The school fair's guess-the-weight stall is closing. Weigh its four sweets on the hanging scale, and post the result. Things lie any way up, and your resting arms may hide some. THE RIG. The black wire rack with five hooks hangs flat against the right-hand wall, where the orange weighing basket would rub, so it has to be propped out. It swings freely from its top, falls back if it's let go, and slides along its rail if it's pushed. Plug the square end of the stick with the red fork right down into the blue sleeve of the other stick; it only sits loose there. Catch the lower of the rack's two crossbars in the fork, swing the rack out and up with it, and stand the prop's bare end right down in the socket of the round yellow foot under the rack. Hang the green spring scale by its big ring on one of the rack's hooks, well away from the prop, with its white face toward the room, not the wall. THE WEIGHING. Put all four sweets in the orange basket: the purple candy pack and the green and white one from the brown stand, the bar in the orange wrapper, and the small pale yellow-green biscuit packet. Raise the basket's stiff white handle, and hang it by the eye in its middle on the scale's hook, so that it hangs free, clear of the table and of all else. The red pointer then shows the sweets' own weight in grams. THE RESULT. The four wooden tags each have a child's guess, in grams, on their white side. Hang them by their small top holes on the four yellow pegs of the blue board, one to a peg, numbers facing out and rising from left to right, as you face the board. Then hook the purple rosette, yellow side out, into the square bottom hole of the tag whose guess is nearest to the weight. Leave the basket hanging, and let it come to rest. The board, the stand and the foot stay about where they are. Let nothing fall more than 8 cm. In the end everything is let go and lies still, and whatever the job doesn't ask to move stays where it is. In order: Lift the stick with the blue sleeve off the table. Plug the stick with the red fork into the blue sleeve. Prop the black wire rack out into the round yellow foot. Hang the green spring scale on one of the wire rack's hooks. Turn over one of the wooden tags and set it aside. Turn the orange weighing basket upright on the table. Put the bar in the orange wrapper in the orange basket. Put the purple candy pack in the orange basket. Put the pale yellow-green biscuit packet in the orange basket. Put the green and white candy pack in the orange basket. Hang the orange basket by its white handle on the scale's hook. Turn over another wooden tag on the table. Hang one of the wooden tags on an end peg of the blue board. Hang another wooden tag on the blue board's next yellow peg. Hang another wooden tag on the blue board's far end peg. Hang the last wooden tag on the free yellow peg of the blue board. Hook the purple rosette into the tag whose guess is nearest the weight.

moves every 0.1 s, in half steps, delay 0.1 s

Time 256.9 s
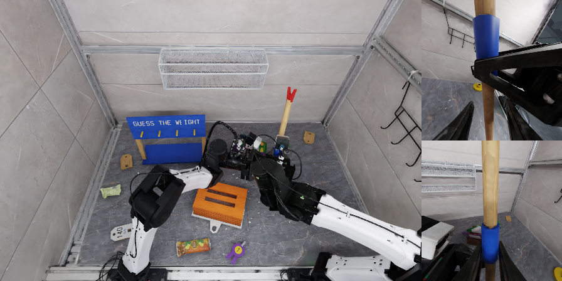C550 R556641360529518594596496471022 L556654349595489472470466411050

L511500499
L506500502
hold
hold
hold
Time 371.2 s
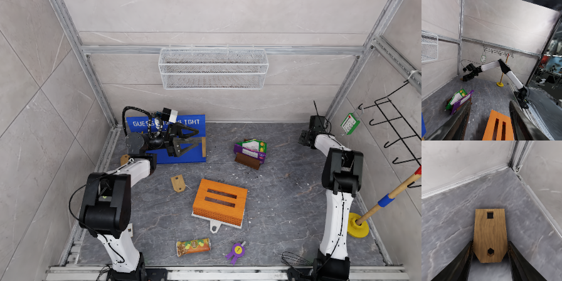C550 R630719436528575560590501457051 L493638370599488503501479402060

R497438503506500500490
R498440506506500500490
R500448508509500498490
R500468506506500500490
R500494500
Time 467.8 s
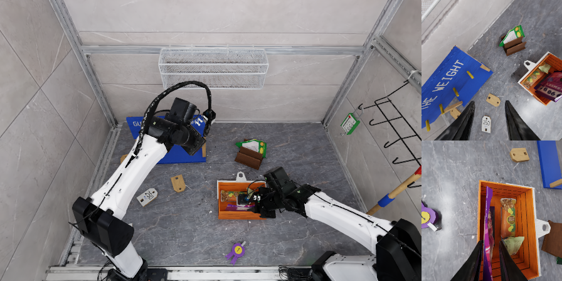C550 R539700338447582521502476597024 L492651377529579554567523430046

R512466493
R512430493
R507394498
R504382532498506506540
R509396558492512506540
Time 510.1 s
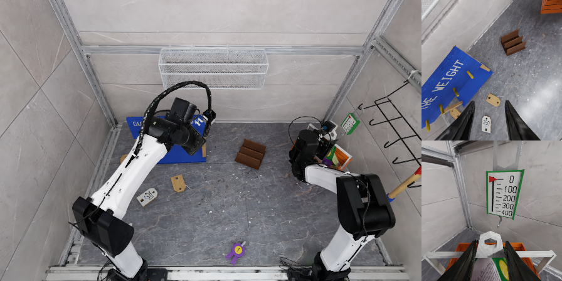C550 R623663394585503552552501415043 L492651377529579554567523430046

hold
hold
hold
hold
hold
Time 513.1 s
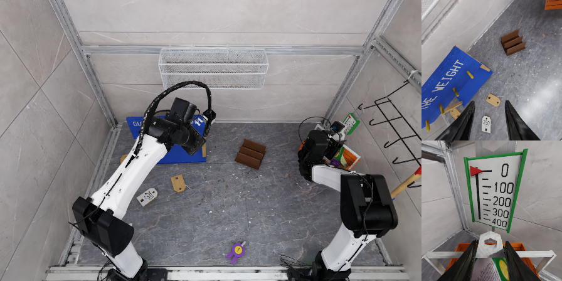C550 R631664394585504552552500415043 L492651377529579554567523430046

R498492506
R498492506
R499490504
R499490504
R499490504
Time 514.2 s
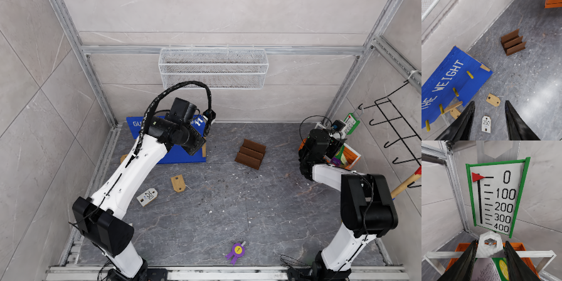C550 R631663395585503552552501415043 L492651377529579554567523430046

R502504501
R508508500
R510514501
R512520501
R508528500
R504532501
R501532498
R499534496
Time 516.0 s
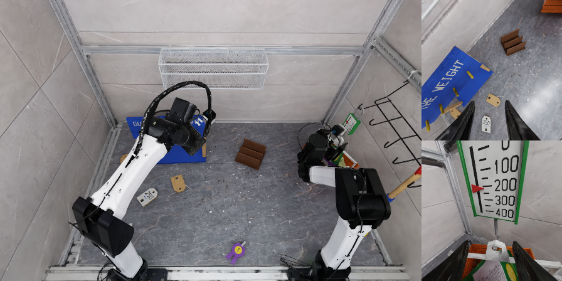C550 R633668397585499553553508415067 L492651377529579554567523430046

R500548492482502499500
R500538494485500500500
R502520494492502500500
R501508496
R501504498
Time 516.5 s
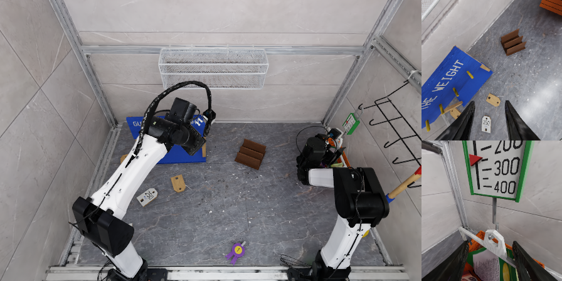C550 R633673395585502552552502415067 L492651377529579554567523430046

R482504489
R464502478
R446490469
R442470468
R450450468508500502500
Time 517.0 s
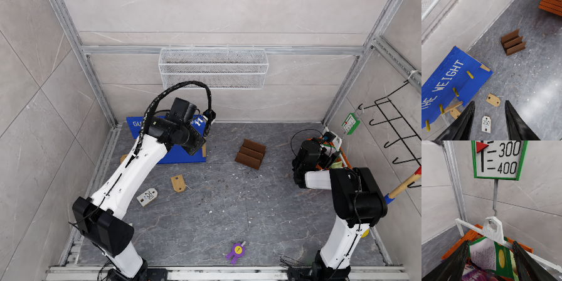C550 R626677392585505553553496415067 L492651377529579554567523430046

R466444472512502503500
R465440468510502503500
R459440466508502502500
R466452472506502502500
R480462480507502504500
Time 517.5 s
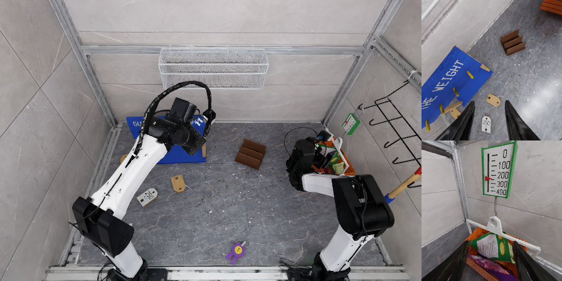C550 R618668388585503553553499415067 L492651377529579554567523430046

R497480487505502503500
R500484492
R500480494508500502500
R500478494508500502500
R499480496508500502500
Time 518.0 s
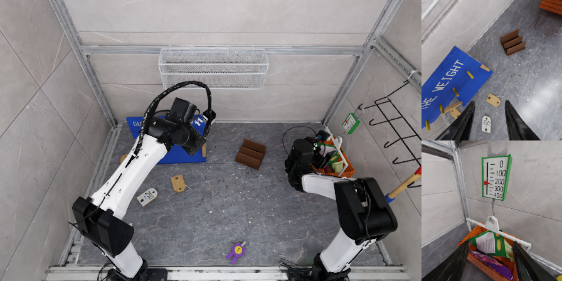C550 R618667387585504552552498415067 L492651377529579554567523430046

R499486496506500502500
R498494499
hold
hold
hold
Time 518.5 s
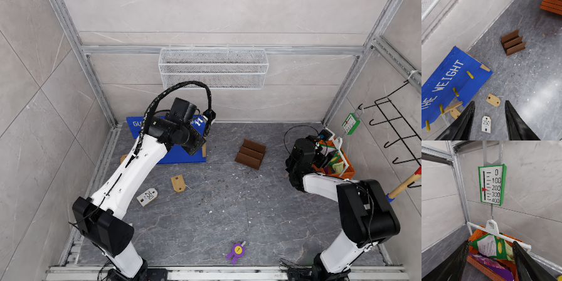C550 R618665386585503552552501415067 L492651377529579554567523430046

hold
hold
hold
hold
hold
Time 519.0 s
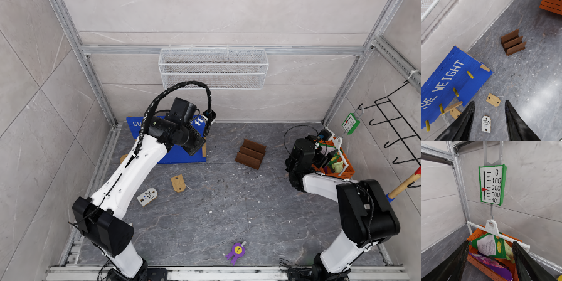C550 R618665386585503552552501415067 L492651377529579554567523430046

hold
hold
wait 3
L474496504498490499532
L447492507497482497532
L420488506497472495518
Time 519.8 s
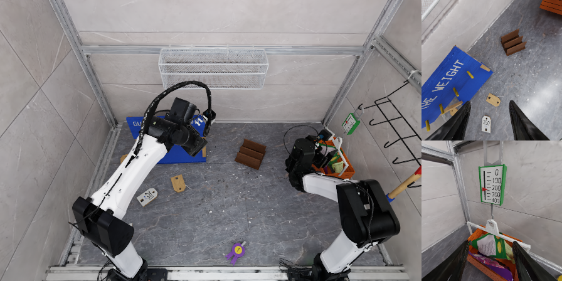C550 R618665386585503552552501415067 L491651378528579554569522431077

L404484502496468493500
L405480493496466491500
L405478483496466491500
L408484480494466490500
L411490476494468490500
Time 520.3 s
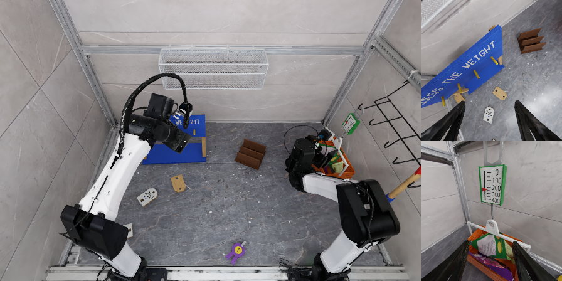C550 R618665386585503552552501415067 L472648380519579559583519448077

L412492475494468490500
L413492471492466490500
L419490468495468488500
L420490464495468488500
L422492459495466488500
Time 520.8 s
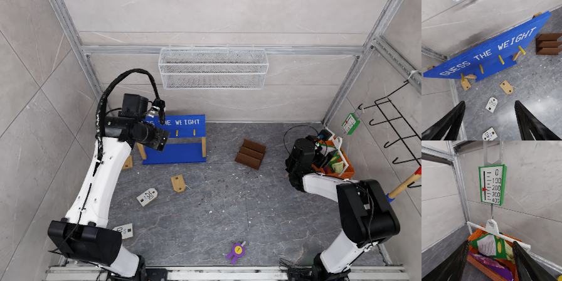C550 R618665386585503552552501415067 L453646377509579560594514468077

L428492460495468488500
L429494456495468488500
L428496452495466486500
L436500454495468488500
L435498448495466486500
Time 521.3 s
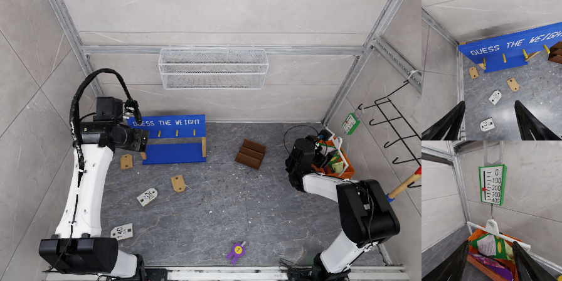C550 R618665386585503552552501415067 L437644371499580561599508491077

L436498446497466487500
L443500448497470487500
L444500444497468487500
L446500440497466487500
L454502447497470489500
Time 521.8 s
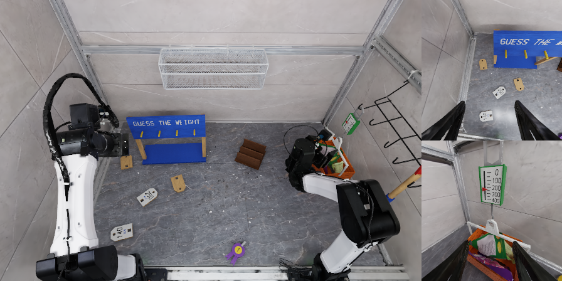C550 R618665386585503552552501415067 L424642363490580560599502513077

L451504444497466487500
L447508443496462484500
L457510451495468486500
L466524489493478488500
L471540523489488489500
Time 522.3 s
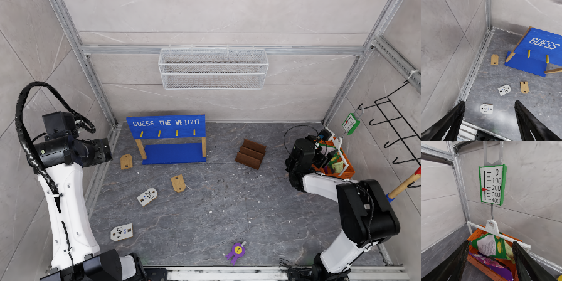C550 R618665386585503552552501415067 L412641355482581556594497535077

L466550543486490490500
L467556562486494492500
L473544571491500496500
L478534577496502501500
L484518560
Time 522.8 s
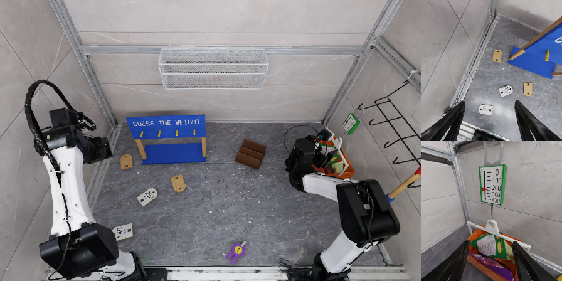C550 R618665386585503552552501415067 L407654365486588546593495538077

L489524559498504501500
L489532559498504501500
L485542571494504500500
L490538555
L492540554496504501500
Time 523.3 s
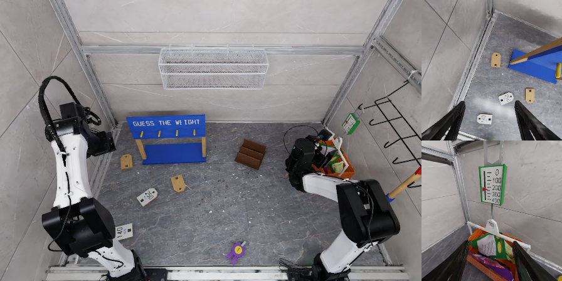C550 R618665386585503552552501415067 L406663377489590542594495535077

L491542551495504503500
L490550561495504503500
L491542551495504503500
L494548548493504502500
L494548548493504504500
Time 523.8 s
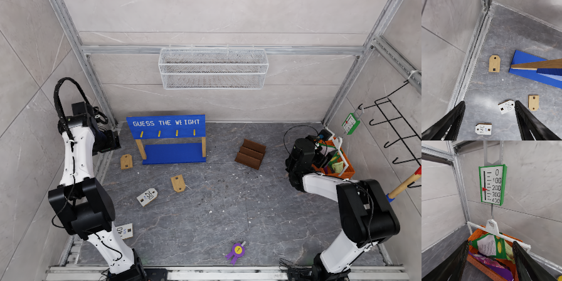C550 R618665386585503552552501415067 L405673385491592537594496533077

L493556556493504504500
L496548545495504503500
L498558539493504502500
L498558539493504502500
L498570547491506504500
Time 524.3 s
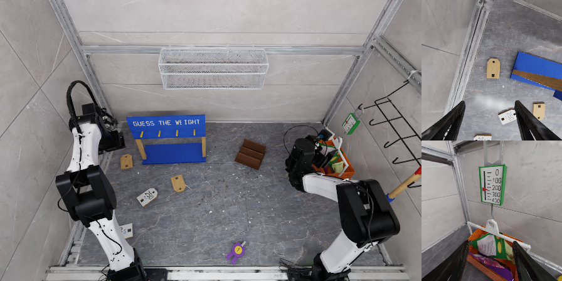C550 R618665386585503552552501415067 L405683393492594534595497531077

L499558537491504502500
L500562533491504504500
L499556529493504504500
L500554531495504505500
L501556529495504503500
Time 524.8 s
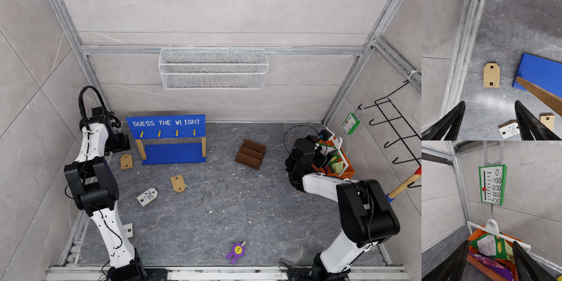C550 R618665386585503552552501415067 L405696400493596529596498529077

L499538518495504503500
L496530514
L494524513
L495528511
L496534509
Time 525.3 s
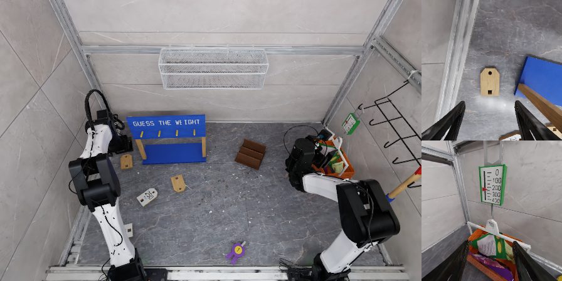C550 R618665386585503552552501415067 L405701403493596529596498528077

L498536506
L499536502493502502500
L500536500493502502500
L501536498493502502500
L501532498493502502500
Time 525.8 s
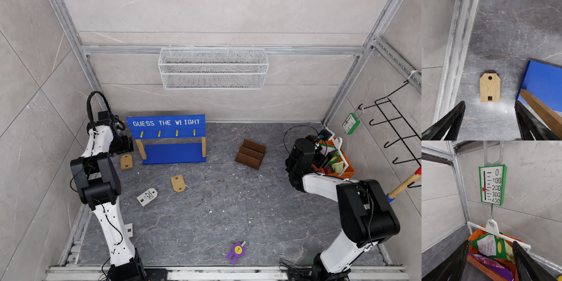C550 R618665386585503552552501415067 L405704405493595530596498528077

L502530494494502500500
L503528490492502500500
L503526490492502500500
L503526488492502500500
L503526488492502500500
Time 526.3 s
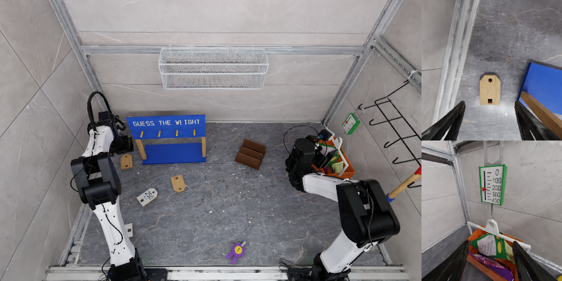C550 R618665386585503552552501415067 L404705405493595530596498528077

L503524488492502500500
L502516492494502500500
L502508494
L501500496
hold
